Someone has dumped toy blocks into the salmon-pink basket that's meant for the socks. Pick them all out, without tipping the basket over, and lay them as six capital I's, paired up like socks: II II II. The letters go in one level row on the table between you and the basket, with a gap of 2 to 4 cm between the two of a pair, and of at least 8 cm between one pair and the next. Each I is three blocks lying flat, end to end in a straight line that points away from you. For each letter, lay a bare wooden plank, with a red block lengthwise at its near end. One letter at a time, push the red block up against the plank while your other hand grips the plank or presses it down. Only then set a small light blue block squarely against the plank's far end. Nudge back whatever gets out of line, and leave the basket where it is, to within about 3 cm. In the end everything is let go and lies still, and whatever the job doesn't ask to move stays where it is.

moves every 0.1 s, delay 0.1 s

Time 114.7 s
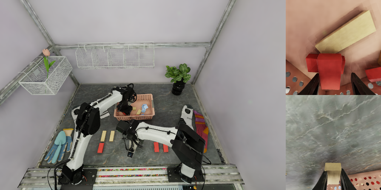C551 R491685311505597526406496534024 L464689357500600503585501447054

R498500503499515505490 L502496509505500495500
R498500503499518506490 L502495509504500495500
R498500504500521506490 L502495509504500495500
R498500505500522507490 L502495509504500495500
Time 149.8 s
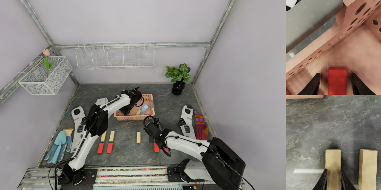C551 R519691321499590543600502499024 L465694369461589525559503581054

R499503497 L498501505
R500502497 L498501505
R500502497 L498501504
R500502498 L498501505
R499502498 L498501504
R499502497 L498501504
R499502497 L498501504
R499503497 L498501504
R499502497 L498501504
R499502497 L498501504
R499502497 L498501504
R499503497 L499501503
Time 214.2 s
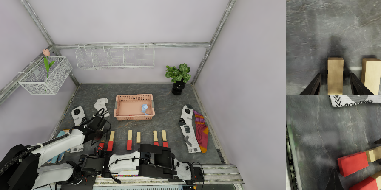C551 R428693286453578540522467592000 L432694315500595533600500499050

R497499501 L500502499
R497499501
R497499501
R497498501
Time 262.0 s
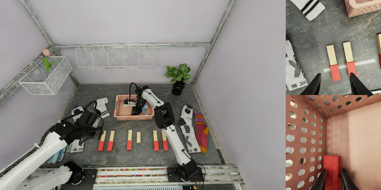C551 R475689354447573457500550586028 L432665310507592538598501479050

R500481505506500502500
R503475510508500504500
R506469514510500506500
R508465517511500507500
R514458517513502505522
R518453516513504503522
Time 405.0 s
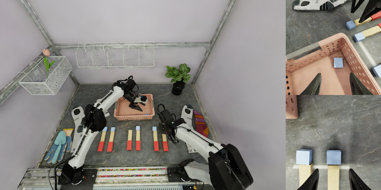C551 R533684330498593536600503499052 L495674362570568477462508408050

R501492511505501500500 L498510495493500499500
R501493510505501500500 L498510495494500499500
R501493510505501500500 L498511495494500499500
R501493510505501500500 L498510496494500500500
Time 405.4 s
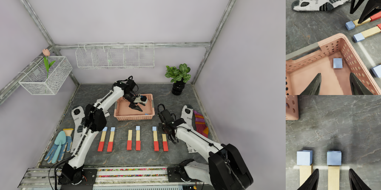C551 R533684330498593536600503499052 L495675362570567475461506408050

R501493510505501500500 L499504498496500499500
R501493510504501500500 L499503499496500499500
R501493509504501500500 L499504498496500499500
R501494508504500499500 L499504498496500499500
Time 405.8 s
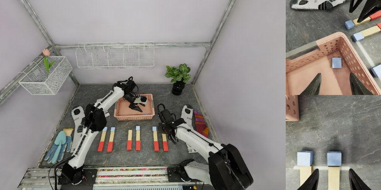C551 R533684331497593537600503499052 L495676361570567475461506408050

R501494508504500499500 L499505498496500499500
R501494508504500499500 L499505497495500499500
R501494508504500500500 L498505497495500499500
R500494508504500500500 L498505497495500499500
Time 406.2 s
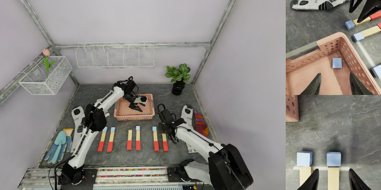C551 R533684331498593537600503499052 L495676362570567475461506408050

R500494507503500500500 L499505497496500499500
R500494507503500500500 L499505497496500499500
R500495506503500500500 L499505497495500499500
R501503507503501500500 L502513496494500496500
R501511508503501500500 L505520495492500493500
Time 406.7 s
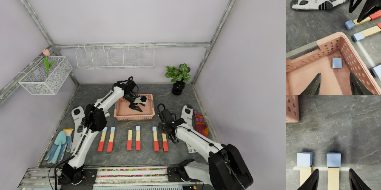C551 R533684331497593538600503499052 L495676362570567475461506408050

R502519509 L508529494490499490500
R502523508 L510525496492499488500
R501518508 L510515500494498489500
R499512510 L511508502497499490500
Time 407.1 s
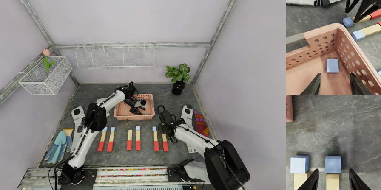C551 R534688332498592538600503498052 L496686358572562470461500408050

R499508510 L511505502498499493500
R501509508 L509510499497499495500
R502509505 L508513496496499497500
R502508503 L506512495496500498500
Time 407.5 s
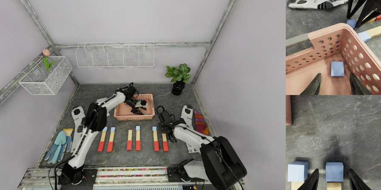C551 R533691334497592540600504498052 L498689360577558472463504407050

R501506503 L506510495496500498500
R501505502 L506510495496500498500
R501505501 L506513494495500499500
R502505501 L507515492495501499500
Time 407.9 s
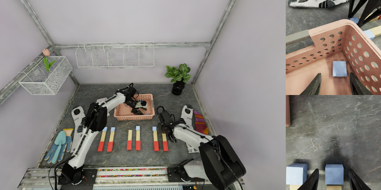C551 R533691335497591540600504498052 L499690361577557473464505407050

R502505501 L507513492495501499500
R502505500 L506513491495501499500
R502505500 L504512491494501499500
R502505500 L503511491494501500500
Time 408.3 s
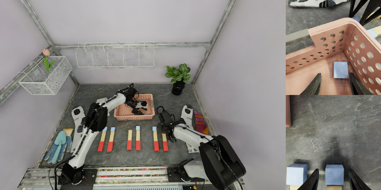C551 R533691335497591541600504498052 L500691361578557473464506407050

R502505500 L504509492494501499500
R502505500 L504509492494501499500
R502505500 L504509492494501499500
R502504500 L504508492495501499500
R502502501 L504508492495501499500
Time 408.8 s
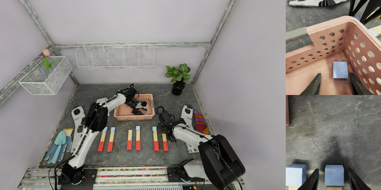C551 R533692334497592540600504499052 L500692361578557473464505407050

L503507493495501500500
L503506493496501500500
L502506494496500500500
L502504494496500500500
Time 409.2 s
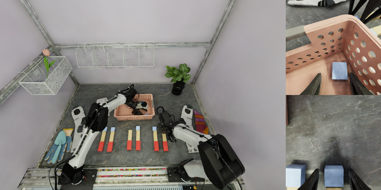C551 R533692335497592540600504499052 L500693360578556472464504407050

L502504494496500500500
L502503494497501500500
L502503494497501500500
L502503494497501499500
L502503494497501500500
L502503494497501500500
L502504494497501500500
L502503494497501500500
L502503494497501500500
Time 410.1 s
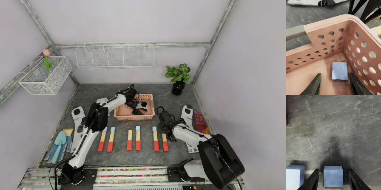C551 R533692335498592540600503499052 L500693360578556472464503407050

R499500500500500500460 L502503494497501500500
R500500500500500500460 L502503494497501500500
R500500500500500500467 L502503494497501500500
R499500500500500500473 L502503495497501500500
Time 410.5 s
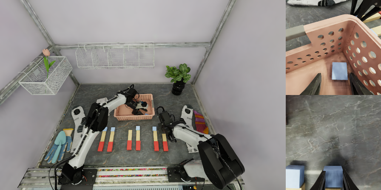C551 R533692335498592540600503499028 L500693360578556472464503407050

R499500500500500500473 L501503496
R499500500500500500473 L500502498
R499499497 L500500500500500499460
R499498494 L501498501500500499460
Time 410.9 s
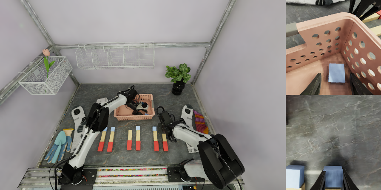C551 R533692335498592540600503498028 L500694358577556470463501407050

R499499493 L500499501500500499469
R501499494 L500499501500500499476
R500499495 L500499501500500499476
R500499495 L500499501500500499476
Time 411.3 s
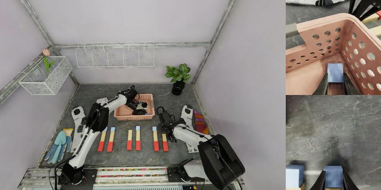C551 R534692335498591540600503498028 L500694358577556470463501407026

R500499495
R500498495
R500499495
R500498495
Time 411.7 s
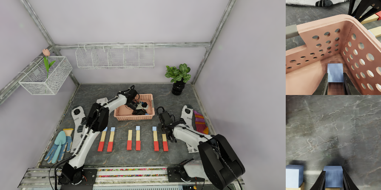C551 R534692335498591540600503498028 L501694358578555470463501407026

R500498495
R500499495
R500498495
R500498495
R500499495
R500499495
R500499495
R500498495
R500498495
R499499496
R499499497
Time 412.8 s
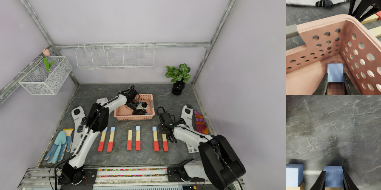C551 R534692334498591540600502498028 L501694358578555470463501407026

R499498497
R499498497
R499498497
R499499497
R499499497
R499499497
R498499498
R498499498
R499499498
R499498498
R499498498
R499499498500500500521
R498499498500500500521
R498499498500500500518
R498498499
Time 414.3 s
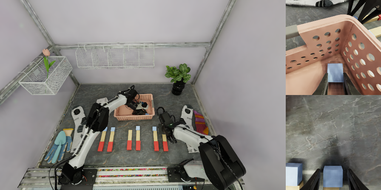C551 R534692334499592540600502498048 L501694358578555470463501407026

R499498499
R499498499
R498490499 L497490503501500499490
R498482498 L494479506502500499490
R497474498 L490467508503500498490
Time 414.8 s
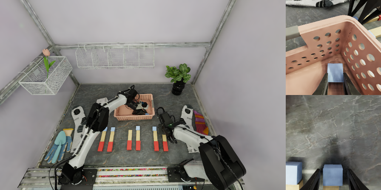C551 R534692333499592539600501498048 L501693359578555470463501407026

R496468500 L485459508504500497490
R497470500 L480454507504500497490
R499475497500499501500 L477446506504500496490
R500479495 L479435506506500495490
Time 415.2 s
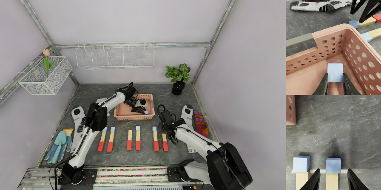C551 R534685332499591540600502498048 L498687362579554471463503407026

R503480495498495500500 L480428499506498498490
R504480496498491500500 L481427493504496502490
R505481496497489500500 L482433489502495505490
R507480494496483501500 L483447485498491512490
